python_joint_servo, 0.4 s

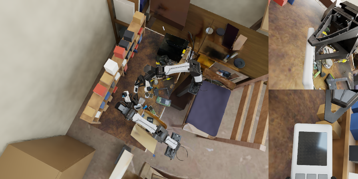R joints 21 118 89 -6 -30 -88, 496 -22 163, 47 72 -50, 57 19 80, 44. L joints -10 131 113 -40 65 18, 487 69 184, 6 -93 -35, -78 -27 57, 52. Camera 386 287 1325, 10 -22 -97, -91 -41 0
right.servo_j([0.374, 2.066, 1.552, -0.112, -0.525, -1.544])
right.gripper.move(0.044)
left.servo_j([-0.169, 2.287, 1.969, -0.691, 1.142, 0.312])
left.gripper.move(0.052)

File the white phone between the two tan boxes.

right.servo_j([0.369, 2.048, 1.568, -0.079, -0.554, -1.549])
right.gripper.move(0.000)
left.servo_j([-0.199, 2.305, 1.953, -0.598, 1.106, 0.252])
